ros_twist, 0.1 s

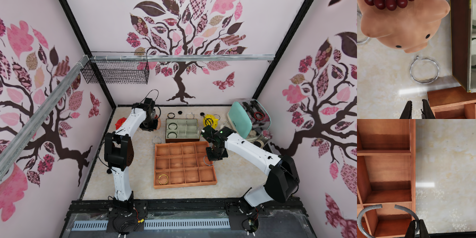R 219 -164 121, 5 -8 -100, 7 -99 8, 6. L 419 211 121, 18 -4 -98, -13 -99 2, 13. Camera -123 47 883, 64 -1 -77, -1 -100 0

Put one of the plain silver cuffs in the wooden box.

right_twist: {linear: {x: 0.015, y: 0.024, z: -0.069}, angular: {x: -0.14, y: 0.12, z: -0.08}}
right_gripper: {position: 0.000}
left_twist: {linear: {x: -0.035, y: 0.041, z: -0.081}, angular: {x: -0.12, y: 0.36, z: 1.19}}
left_gripper: {position: 0.012}
